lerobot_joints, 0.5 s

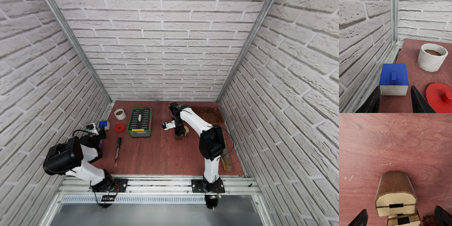R joints 28 114 100 -73 1 -71, 349 -123 109, 4 2 -100, 99 16 4, 94. L joints 35 100 19 70 19 4, 356 482 95, 95 26 -19, 27 -96 1, 46. Camera -52 -55 810, 62 -1 -78, 0 -100 1
{"right_j1.pos": 27.9, "right_j2.pos": 113.8, "right_j3.pos": 99.7, "right_j4.pos": -72.5, "right_j5.pos": 0.5, "right_j6.pos": -71.4, "right_grip.pos": 100, "left_j1.pos": 34.5, "left_j2.pos": 99.6, "left_j3.pos": 18.8, "left_j4.pos": 69.7, "left_j5.pos": 18.6, "left_j6.pos": 3.8, "left_grip.pos": 48}

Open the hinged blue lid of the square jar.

{"right_j1.pos": 27.9, "right_j2.pos": 113.8, "right_j3.pos": 99.7, "right_j4.pos": -72.5, "right_j5.pos": 0.5, "right_j6.pos": -71.4, "right_grip.pos": 100, "left_j1.pos": 35.0, "left_j2.pos": 104.6, "left_j3.pos": 18.1, "left_j4.pos": 78.0, "left_j5.pos": 19.7, "left_j6.pos": 3.0, "left_grip.pos": 49}
